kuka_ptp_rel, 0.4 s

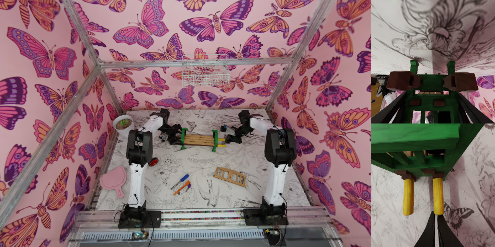R joints 4 124 94 -55 -32 -78, 420 -191 46, 3 53 -85, 99 -12 -4, 7. L joints -11 133 108 -59 45 -98, 431 96 68, -8 -71 -70, 99 -11 0, 80. Camera -125 71 887, 64 0 -77, -2 -100 -2

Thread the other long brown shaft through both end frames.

R: PTP_REL {A1 -0.02, A2 -0.27, A3 -0.59, A4 0.37, A5 0.06, A6 -0.01}
R: GRIP(6.5)
L: PTP_REL {A1 -0.05, A2 0.16, A3 0.02, A4 0.20, A5 0.09, A6 0.03}
L: GRIP(39.2)
